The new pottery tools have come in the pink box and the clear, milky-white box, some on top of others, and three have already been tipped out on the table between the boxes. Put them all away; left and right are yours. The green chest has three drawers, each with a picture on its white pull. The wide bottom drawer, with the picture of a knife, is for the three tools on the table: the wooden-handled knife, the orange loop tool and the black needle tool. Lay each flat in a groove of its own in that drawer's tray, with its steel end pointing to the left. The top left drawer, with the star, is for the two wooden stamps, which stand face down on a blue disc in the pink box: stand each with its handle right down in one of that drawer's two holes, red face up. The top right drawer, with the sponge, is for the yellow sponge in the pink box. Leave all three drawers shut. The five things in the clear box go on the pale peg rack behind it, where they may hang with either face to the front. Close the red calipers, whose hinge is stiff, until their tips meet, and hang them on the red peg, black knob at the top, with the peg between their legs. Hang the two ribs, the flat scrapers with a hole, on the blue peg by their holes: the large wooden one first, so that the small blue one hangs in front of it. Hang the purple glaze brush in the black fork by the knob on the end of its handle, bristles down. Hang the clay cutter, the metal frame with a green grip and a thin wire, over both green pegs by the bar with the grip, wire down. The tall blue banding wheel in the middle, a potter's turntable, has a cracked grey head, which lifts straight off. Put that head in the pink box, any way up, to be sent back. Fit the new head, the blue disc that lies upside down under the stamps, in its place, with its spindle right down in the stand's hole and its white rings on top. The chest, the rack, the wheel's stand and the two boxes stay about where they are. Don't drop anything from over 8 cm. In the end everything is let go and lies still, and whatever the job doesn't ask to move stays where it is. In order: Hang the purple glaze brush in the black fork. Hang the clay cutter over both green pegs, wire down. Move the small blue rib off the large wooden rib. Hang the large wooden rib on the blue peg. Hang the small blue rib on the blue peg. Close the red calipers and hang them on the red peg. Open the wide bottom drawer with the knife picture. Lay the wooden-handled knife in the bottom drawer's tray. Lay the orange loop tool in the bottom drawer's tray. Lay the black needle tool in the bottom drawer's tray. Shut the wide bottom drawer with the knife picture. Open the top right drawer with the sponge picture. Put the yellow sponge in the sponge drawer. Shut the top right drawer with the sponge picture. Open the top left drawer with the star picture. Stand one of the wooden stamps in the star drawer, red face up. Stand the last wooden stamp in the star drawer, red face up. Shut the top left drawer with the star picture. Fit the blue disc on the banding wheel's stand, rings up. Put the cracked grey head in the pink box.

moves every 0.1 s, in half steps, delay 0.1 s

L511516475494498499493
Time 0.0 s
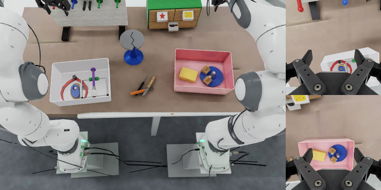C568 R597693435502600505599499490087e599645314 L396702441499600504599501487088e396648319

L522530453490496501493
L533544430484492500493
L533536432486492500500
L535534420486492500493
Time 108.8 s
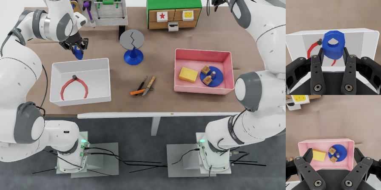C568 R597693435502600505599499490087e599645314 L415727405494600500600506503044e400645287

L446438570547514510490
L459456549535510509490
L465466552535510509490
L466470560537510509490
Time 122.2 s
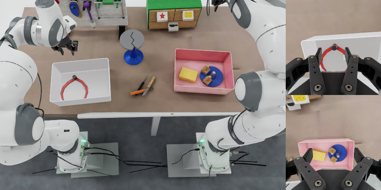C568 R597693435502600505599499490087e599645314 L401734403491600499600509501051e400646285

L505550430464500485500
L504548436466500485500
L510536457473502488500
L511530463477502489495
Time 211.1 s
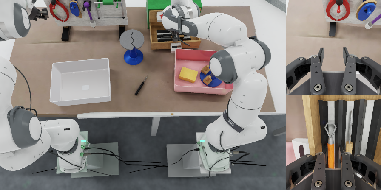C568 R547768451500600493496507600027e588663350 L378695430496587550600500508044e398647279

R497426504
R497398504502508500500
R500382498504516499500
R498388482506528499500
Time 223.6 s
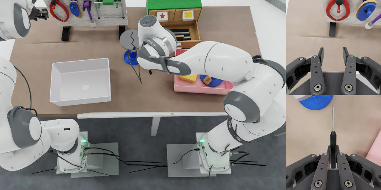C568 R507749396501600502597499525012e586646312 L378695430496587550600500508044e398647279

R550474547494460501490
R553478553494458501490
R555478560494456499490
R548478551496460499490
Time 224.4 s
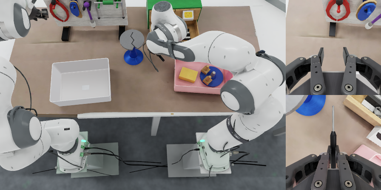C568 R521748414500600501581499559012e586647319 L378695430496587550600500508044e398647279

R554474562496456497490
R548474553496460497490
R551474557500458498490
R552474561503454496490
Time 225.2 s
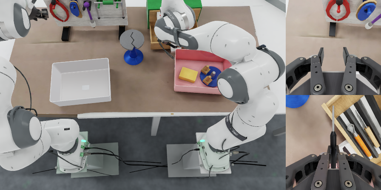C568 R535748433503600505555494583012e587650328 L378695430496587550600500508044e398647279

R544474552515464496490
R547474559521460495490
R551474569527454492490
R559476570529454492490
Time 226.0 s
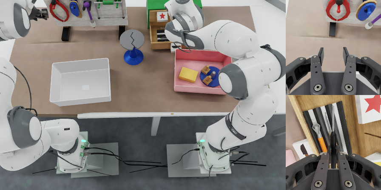C568 R547748455504595531519469593012e589651331 L378695430496587550600500508044e398647279

R540524550517466492490
R528536544511470493490
R520528531506478497490
R515526526504482499490
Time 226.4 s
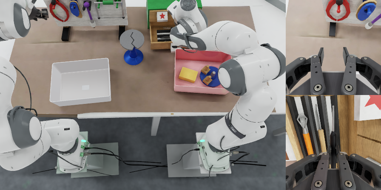C568 R551754462501592539504461592012e590653335 L378695430496587550600500508044e398647279

R515518522504486499490
R513510522504488499490
R514504520503490496490
R514498520503490496490
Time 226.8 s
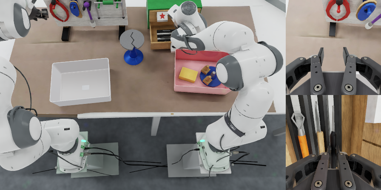C568 R551762465499592539500461592012e590655339 L378695430496587550600500508044e398647279

R514494520502492498490
R514490520504494499490
R515490520504494499490
R515490520504494499490
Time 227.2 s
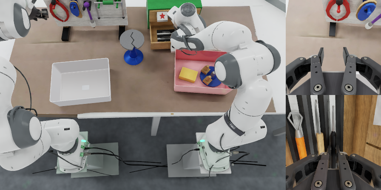C568 R551765466498592539498461592012e590657342 L378695430496587550600500508044e398647279

R514488520
R514482518
R514478514
R515474512
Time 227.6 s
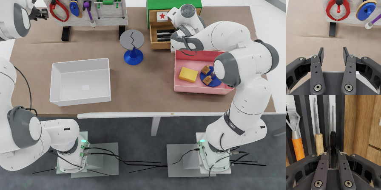C568 R551768467498592539498461592013e590658344 L378695430496587550600500508044e398647279

R515472510
R515472510
R515472510
R513474508
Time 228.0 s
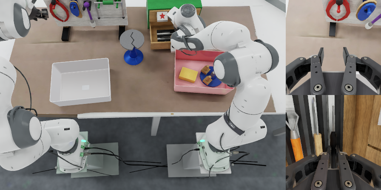C568 R552767468498592540497460592013e590658344 L378695430496587550600500508044e398647279

R510480503
R504486497
R499490490
R498492488
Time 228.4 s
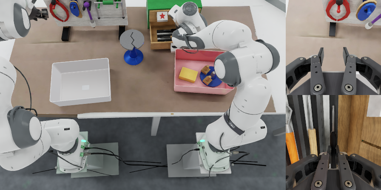C568 R553765470498591541496459591013e590658344 L378695430496587550600500508044e398647279

R498494488
R502498488
R504502488
R506504489
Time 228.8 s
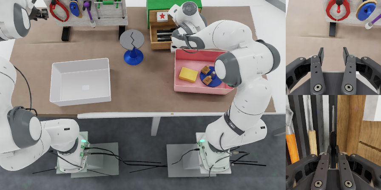C568 R553764470498591542495458591013e590658343 L378695430496587550600500508044e398647279

R503502492
R503500496
hold
hold
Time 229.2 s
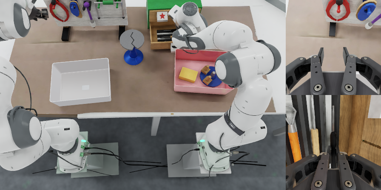C568 R553764469498591541495459591013e591657343 L378695430496587550600500508044e398647279

hold
hold
hold
R497506504
R497510508
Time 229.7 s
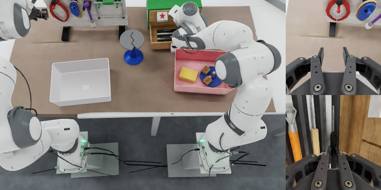C568 R553764469498591541496459591013e591657343 L378695430496587550600500508044e398647279

R497514510
R497518510
R496522512
R496522512
R496522512
R496520514500500500514
R496518514500500500513
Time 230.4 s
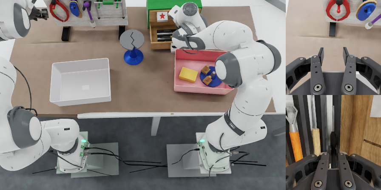C568 R554765468498591540496460591013e591657343 L378695430496587550600500508044e398647279

R496518514500500500513
R496518514500500500506
R496516516
R496512516
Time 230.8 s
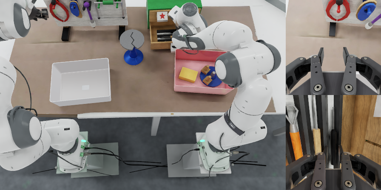C568 R554766468498592540495460592026e591658343 L378695430496587550600500508044e398647279

R496506516
R496500512
R499498508
hold
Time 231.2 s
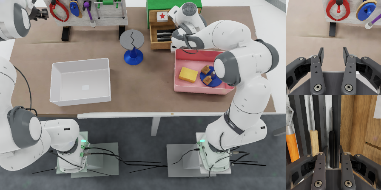C568 R553767470498592540496460592026e590659345 L378695430496587550600500508044e398647279

hold
hold
hold
hold
hold
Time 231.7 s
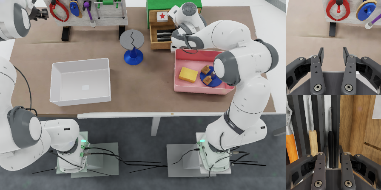C568 R553767470498592540496460592026e590659345 L378695430496587550600500508044e398647279

hold
hold
hold
hold
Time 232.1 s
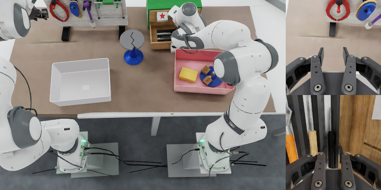C568 R553767470498592540495460591026e590659345 L378695430496587550600500508044e398647279

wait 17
R501464480
R500428466
R500416454496510501500
R499418443488518502500
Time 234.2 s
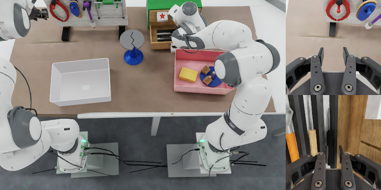C568 R553763470498591542496458591026e590657343 L378695430496587550600500508044e398647279

R498438441481530508508
R491458444477536509508
R486476452472540512513
R481486457470542512506
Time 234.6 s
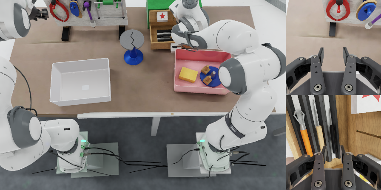C568 R554752462503593536509464593033e591652335 L378695430496587550600500508044e398647279

R478488465470544514511
R476488469470546514506
R474488470472548514511
R471490472472548514506
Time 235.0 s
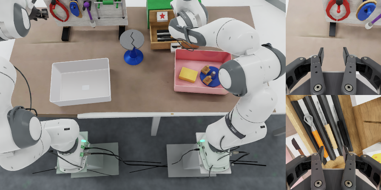C568 R554750456506597524532476591044e590652333 L378695430496587550600500508044e398647279

R469496474474548517512
R469502476476548517507
R469508478480548517511
R471512478482548516506
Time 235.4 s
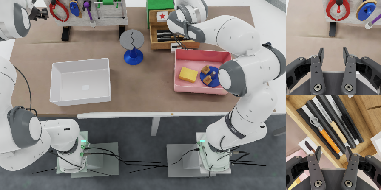C568 R553748450505599513556486582056e590652333 L378695430496587550600500508044e398647279

R471516478484548516510
R473516476486548516506
R475520477490550515510
R477524473492550513505
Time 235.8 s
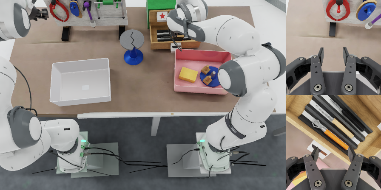C568 R552749447503600508576492565066e590652333 L378695430496587550600500508044e398647279

R478528467496552514509
R480526465500552512505
R482524465502552512509
R485522462504552513506
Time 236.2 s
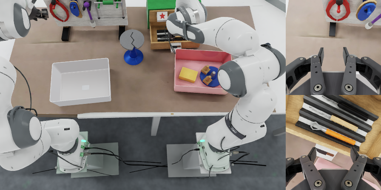C568 R551753444502600507591495542075e590651332 L378695430496587550600500508044e398647279

R487522462506550513510
R487522464507550511506
R488530466505542511507
R488536472505534509500
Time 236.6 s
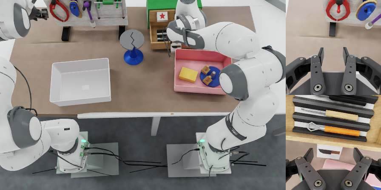C568 R551757440502599510599496517085e590650329 L378695430496587550600500508044e398647279

R490544483503522506500
R491546489501512506500
R492542497
R492528503
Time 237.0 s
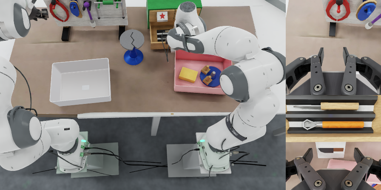C568 R551764436501599512600498505087e590649328 L378695430496587550600500508044e398647279

R489526507
R487526510
R487530510
R486532512
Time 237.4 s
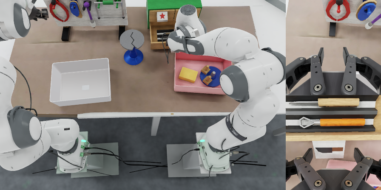C568 R551766435501599512600499504087e590649328 L378695430496587550600500508044e398647279

R486534512
R486534514
R486532514
R486526516
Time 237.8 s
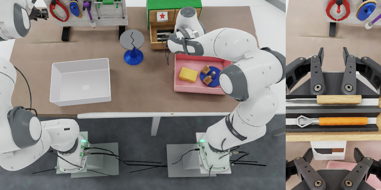C568 R551769435500599512600499504087e590650329 L378695430496587550600500508044e398647279

R486520516
R486516516
R486514514
R486514514
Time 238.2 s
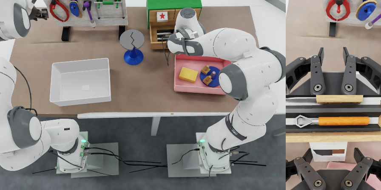C568 R551770435500599512600499504087e589650330 L378695430496587550600500508044e398647279

R488512515
R490508515
R492504513
R495500507
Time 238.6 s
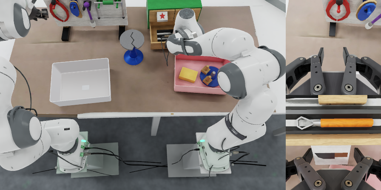C568 R550772436500599512600500504087e589651331 L378695430496587550600500508044e398647279

R498498502
R498496498
R501496496
R501496494
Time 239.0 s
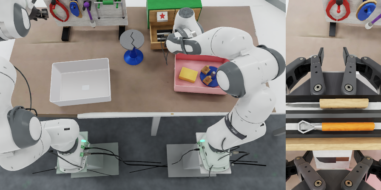C568 R549772437500599512600500504087e588652332 L378695430496587550600500508044e398647279

R501498494
R501498494
R501498494
R501498494
R501498494
R501498494
R501498494
R501498494
R501496494
R501496496
R501496496
R503496496
R500496528514498500500
R498498560528498500500
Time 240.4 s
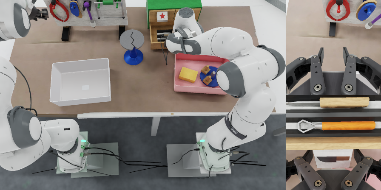C568 R549772437499599512600500504087e588652332 L378695430496587550600500508044e398647279

R500498559528498500500
R500506573534500498500
R500508591540502499500
R499510581534502500500
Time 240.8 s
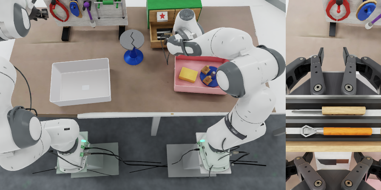C568 R549771444499597524600500505087e588652333 L378695430496587550600500508044e398647279

R496514590536500501500
R493516600540500501500
R493516586532500502500
R490518591534500502500
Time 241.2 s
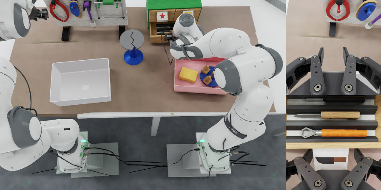C568 R550770454499592540600499504087e587653335 L378695430496587550600500508044e398647279

R489516601536498503500
R485514611538500503500
R483518611534498502500
R482518588524498501500
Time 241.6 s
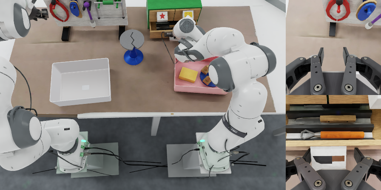C568 R550770466498583556600500503087e583657340 L378695430496587550600500508044e398647279

R481518580516496500500
R483518570510496499500
R484516558508496501500
R486516557506496501500
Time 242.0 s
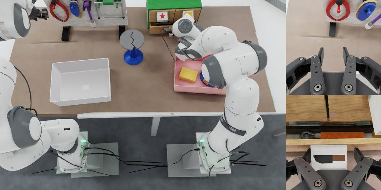C568 R549770472499580560600499503087e580660344 L378695430496587550600500508044e398647279

R487516553
R488516547
R488516545
R488518543
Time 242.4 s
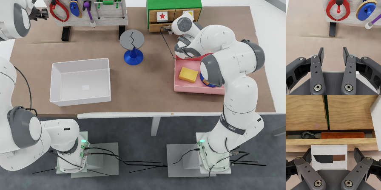C568 R549770476498579561600500503087e580662346 L378695430496587550600500508044e398647279

R488518543
R489518541
R489518541
R489518539
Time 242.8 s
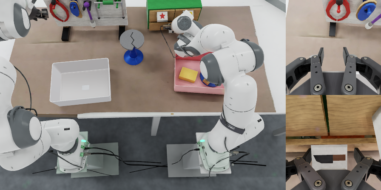C568 R549770479498579561600500503087e580664348 L378695430496587550600500508044e398647279

R488518533
R488518529
R489518525
R489518523
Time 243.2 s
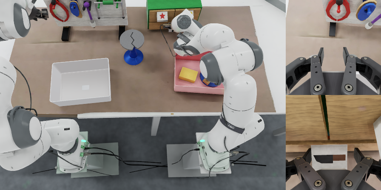C568 R549770481499579561600500503087e580665350 L378695430496587550600500508044e398647279

R489518523
R491518521
R494516515
R500500500
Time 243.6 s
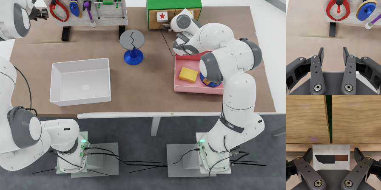C568 R548771482498579561600500504088e580666351 L378695430496587550600500508044e398647279

R500500500
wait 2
R504488472
R505478444
R505474434
R508464406
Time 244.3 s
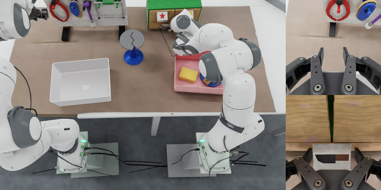C568 R548772482498579561600499505088e580666350 L378695430496587550600500508044e398647279

R509454386
R511456386
R523448388497502504500
R532442393494502503500
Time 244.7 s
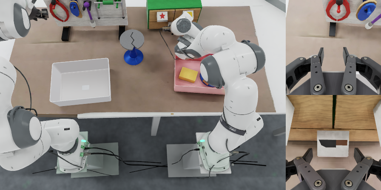C568 R548768473498579562600498505088e580660343 L378695430496587550600500508044e398647279

R554430412488502502500
R570420429484502502500
R580412444480500501500
R583410452480498499500
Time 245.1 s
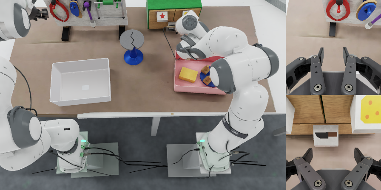C568 R554759467498582558600500504088e586654335 L378695430496587550600500508044e398647279

R581414454480498499500
R576418458480498497500
R551442464484498498500
R530464470490500499500
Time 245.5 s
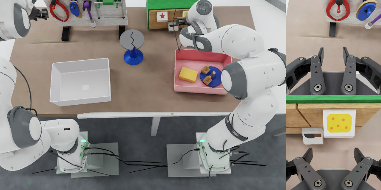C568 R567745465498587549600500504088e592649328 L378695430496587550600500508044e398647279

R510492489
R503510508
R503516525
R503520537
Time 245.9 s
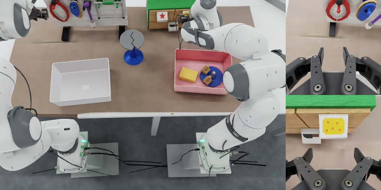C568 R567743465498588548600500504088e593649327 L378695430496587550600500508044e398647279

R505520535
R504520533
R503516527
R503512521
